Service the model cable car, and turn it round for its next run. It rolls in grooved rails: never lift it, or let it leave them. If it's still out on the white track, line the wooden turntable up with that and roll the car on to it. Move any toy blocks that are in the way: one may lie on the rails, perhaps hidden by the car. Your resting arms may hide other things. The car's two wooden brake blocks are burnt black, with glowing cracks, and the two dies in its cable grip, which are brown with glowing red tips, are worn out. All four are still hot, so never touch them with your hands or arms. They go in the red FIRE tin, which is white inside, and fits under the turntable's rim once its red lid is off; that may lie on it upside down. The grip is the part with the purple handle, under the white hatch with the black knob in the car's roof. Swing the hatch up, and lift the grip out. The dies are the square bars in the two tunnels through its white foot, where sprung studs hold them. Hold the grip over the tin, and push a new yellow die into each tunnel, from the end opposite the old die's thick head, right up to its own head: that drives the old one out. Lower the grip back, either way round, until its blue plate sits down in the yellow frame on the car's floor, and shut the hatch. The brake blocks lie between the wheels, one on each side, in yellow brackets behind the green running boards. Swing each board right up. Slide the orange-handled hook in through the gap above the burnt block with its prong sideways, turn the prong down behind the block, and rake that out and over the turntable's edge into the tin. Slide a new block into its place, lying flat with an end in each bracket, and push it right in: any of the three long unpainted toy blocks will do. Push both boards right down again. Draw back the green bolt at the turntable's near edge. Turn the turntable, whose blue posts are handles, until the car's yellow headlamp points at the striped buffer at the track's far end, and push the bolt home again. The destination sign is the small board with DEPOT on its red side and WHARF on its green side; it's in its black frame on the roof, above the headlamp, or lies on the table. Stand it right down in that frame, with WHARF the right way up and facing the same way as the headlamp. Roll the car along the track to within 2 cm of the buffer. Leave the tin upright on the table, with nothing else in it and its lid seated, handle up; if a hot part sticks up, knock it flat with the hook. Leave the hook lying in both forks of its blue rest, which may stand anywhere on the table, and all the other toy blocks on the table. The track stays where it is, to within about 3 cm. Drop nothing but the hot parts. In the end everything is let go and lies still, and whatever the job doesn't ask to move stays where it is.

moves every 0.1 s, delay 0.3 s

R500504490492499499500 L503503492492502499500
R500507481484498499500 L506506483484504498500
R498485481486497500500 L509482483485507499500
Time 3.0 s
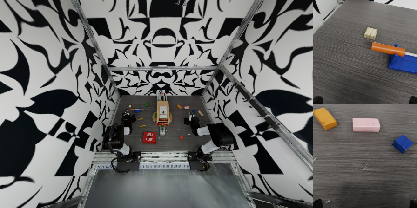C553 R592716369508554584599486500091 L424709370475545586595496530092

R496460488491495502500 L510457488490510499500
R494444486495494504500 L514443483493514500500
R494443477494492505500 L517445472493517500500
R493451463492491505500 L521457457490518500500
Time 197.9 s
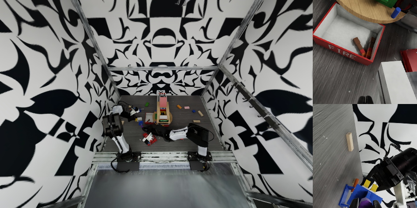C553 R465689325408526530473404502014 L450701356573568507532476408000

R519535512494510488490 L488495498
R512526507495507490490 L489496498
R506518503497504493490 L493497498
R504512501498502495490 L496498498
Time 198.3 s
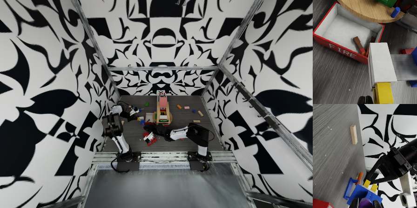C553 R469693329412531535469405506014 L449700356573568507532476408000

R502507500499501497490 L499499499
R500504499
R499502499
hold
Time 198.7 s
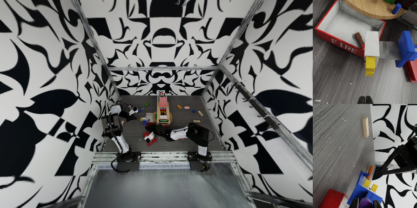C553 R471698331416537539464407510014 L447700356571570507533476409000

L500498501
hold
hold
hold
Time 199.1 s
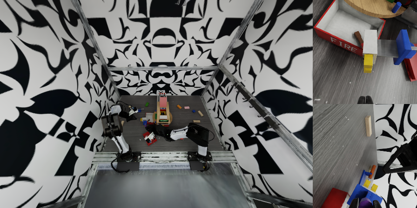C553 R471699331417539539462408511014 L447700356571570507533476409000

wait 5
R509505490492502494490 L499491515500490501526
R519510481484505488490 L497482529499481502526
R527492467477506487490 L495466544504469504518
R532468455474507489490 L494456553509462506500
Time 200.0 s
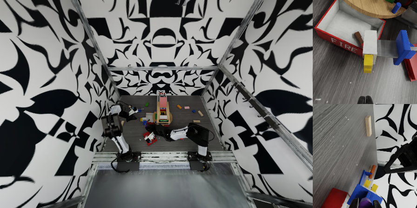C553 R471699331417539539462408512014 L446700356571570507533476409004

R538456448469508491490 L495459552510455506500
R541455448465508491490 L494469550510450505500
R545457450459509490490 L492488546509446502500
R549461450455509489490 L488498547510444501500
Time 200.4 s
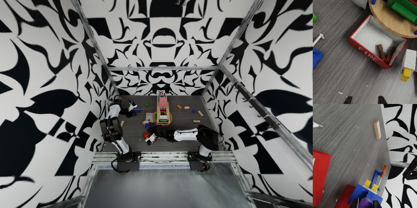C553 R477693322422552534456415529014 L445688366562573530558484420026

R553464451450507490490 L488505549514445500500
R555466452448505491490 L488506551518445500500
R554483465449504493490 L494519548517452500500
R553497478452504495490 L499530545516457500500
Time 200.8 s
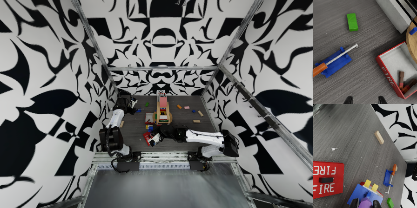C553 R487673310424562520459430559014 L447685374537573557588493453026

R550529494458505494490 L499541540512466501500
R545554502464504493490 L499550533508473501500
R536570504470503491490 L496539525507480501500
R526568505476502492490 L496527520507486501500
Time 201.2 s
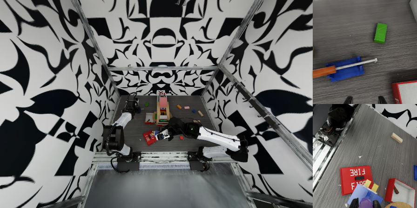C553 R501664305424565499466461586014 L451694384509570571599498489026

R514550497483499496490 L496511515508490501500
R508539491487498497490 L498503512507494500500
R504522488491496499490 L499501509506495500500
R502512489493496500490 L500502507505496500500
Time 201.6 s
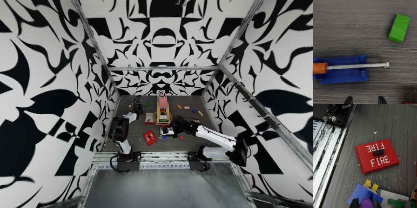C553 R513684311430570489473489596014 L451709388497571571600500505026

R502506490494496501490 L500503507505497500500
R503506490494497500490 L500503507505497501500
R504508489494497499490 L500503505504498501500
R505509489494497498490 L500502504503498500500
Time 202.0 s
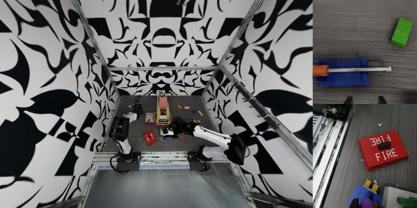C553 R514690311430570486473493596014 L451709389495569572600500508026

R505508490494498498490 L500499503
R504505493496498498490 L500497503
R504504495497499498490
R503504496
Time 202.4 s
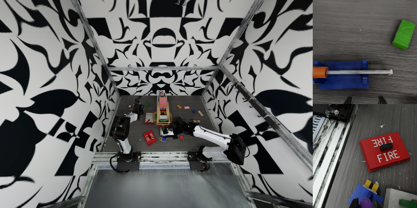C553 R514691310430569484472494596014 L451710390493567574600500510026

R502503498
R502502499
hold
hold
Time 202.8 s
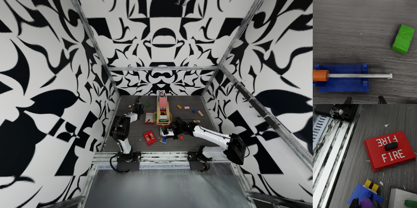C553 R515692309431569481471497596014 L451709391493566575599499510026

hold
hold
hold
R499502501
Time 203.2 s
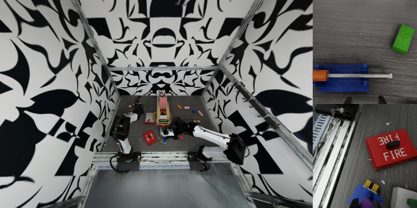C553 R515692309431570480471498596014 L451709391493566575599499510026

R498505502500500501490
R499508501
R498509501
R497505502501500501490
R496502503
R497502502
R498502502
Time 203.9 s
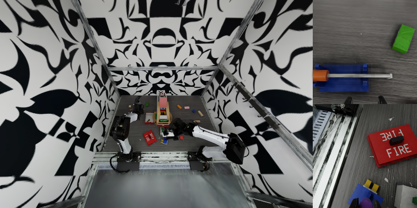C553 R516695308432571479471500596014 L451709391493566575599499510026

R498502502501500501519
R498502502501500501519
R499502502501500500515
R499502502
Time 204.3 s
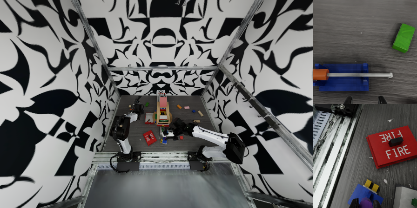C553 R515695308432570479471499596015 L451709391493566574599500510026

R499502501
hold
hold
hold
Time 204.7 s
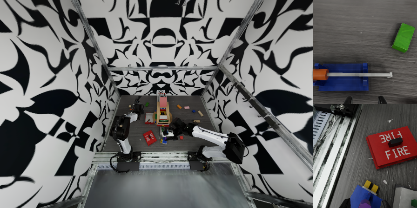C553 R515696308432570479470499596032 L451709391493567574599499510026

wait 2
R504504501499505494500
R508508501499509488500
R508507500499511484500
R507503499500511484500
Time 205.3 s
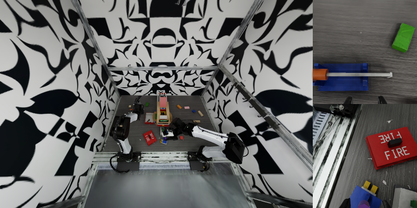C553 R515695309431570480471499596032 L451709391493567574599499510026

R502495501501510486500
R499491503502509489500
R498491503502507492500
R499493503501506494500
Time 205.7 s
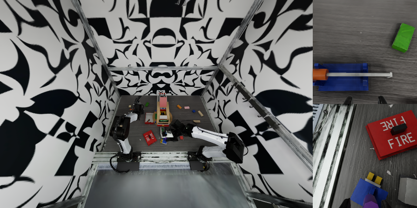C553 R517698307441579484478502597032 L451709391493567574599499510026

R500494503501504496500
R500494503501503497500
R499493503
R498492502
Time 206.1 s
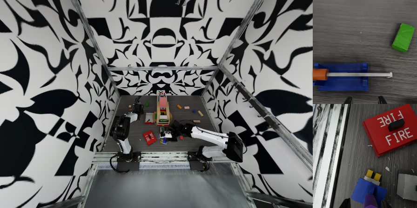C553 R516698307445582488481502598032 L451709391493567574599499510026

R497491502
R498493502
R500496501
hold
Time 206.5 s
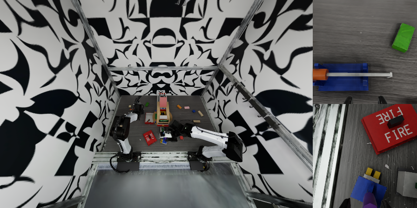C553 R516697308446583489483502598032 L451709391493567574599499510026

hold
hold
hold
hold
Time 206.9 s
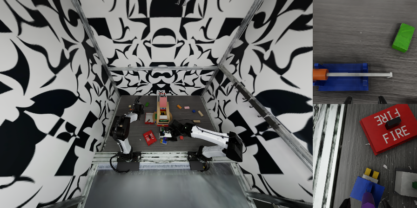C553 R516696308447584489484502599032 L451709391493567574599499510026

R499499500500500501468
R499499500500500501468
R499499500500500501487
R499499500500500501486
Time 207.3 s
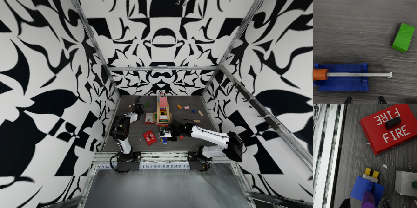C553 R516696308447584490484502599023 L451709391493567574599499510026

R499499500500500501486
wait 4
R507492497497502496490
R515484494495505492490
R515462492496508492490
R513445490498510495490
R512434489499513496490
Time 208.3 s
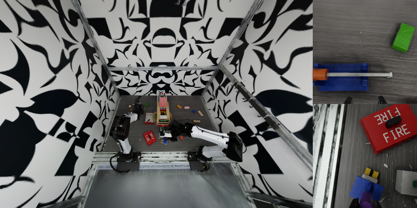C553 R517696308448585489485504599014 L451709391493567574599499510026

R514433489499516496490
R516437494499520495490
R517441499499523494490
R517443508499528494490
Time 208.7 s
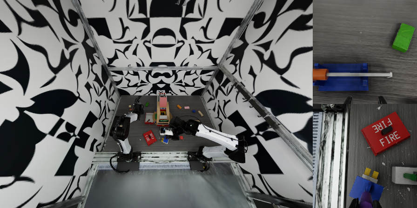C553 R517676306447585493493504600014 L451709391493567574599499510026

R514444516500530495490
R511453528499534494490
R510460536499537495490
R508468547500540496490
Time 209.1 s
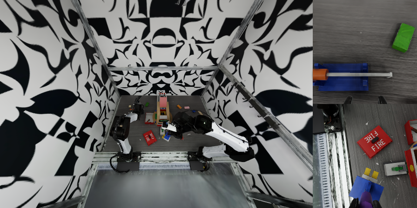C553 R518652305444583505513502599014 L451709391493567574599499510026

R506472555501541498490
R503482567501541500490
R500490574502540502490
R498503576502537502490
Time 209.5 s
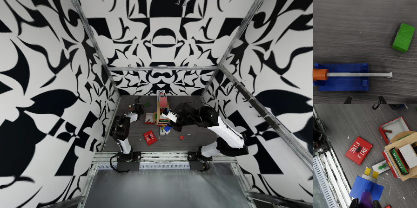C553 R517635315447582523544503590014 L451709391493567574599499510026

R496510576503533502490
R497519573503528501490
R496522573504525502490
R497524565504520502490
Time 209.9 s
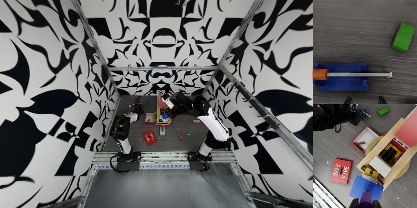C553 R516631336458580542574504567014 L451709391493567574599499510026

R497527558503516500490
R498527544502512499490
R499525535502509498490
R500516524503506498490
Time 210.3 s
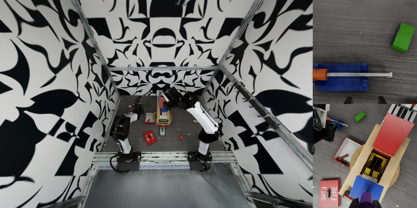C553 R517640355468581549587505548014 L451709391493567574599499510026

R500507518503504499490
R500502515504504499490
R501503513503504499490
R501502513503503499490
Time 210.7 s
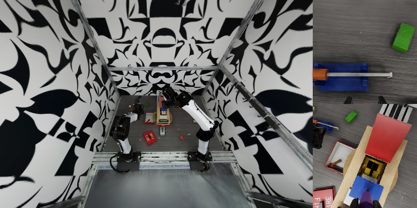C553 R516646362473582550590504543014 L451709391493567574599499510026

R502501512504503499490
R502501511503503499490
R501501507502502499490
R501503503
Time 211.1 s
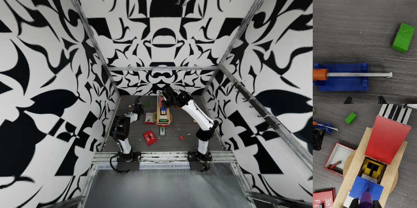C553 R516647363473582551591504542014 L451709391493567574599499510026

R500502501
hold
hold
hold
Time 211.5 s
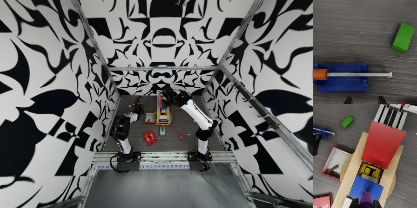C553 R516647365475581553592502540014 L451709391493567574599499510026

R497505500500499500490
R495509501501498501490
R495515502
R497513501500498501490
R499503499502498503490
R500497499502498505490
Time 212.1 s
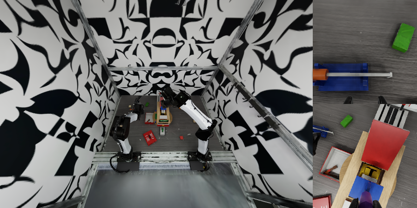C553 R516652366477582552592501540014 L451709391493567574599499510026

R501500497501498504490
R501501496500498503490
R501499495501498503490
R501497494501498503490
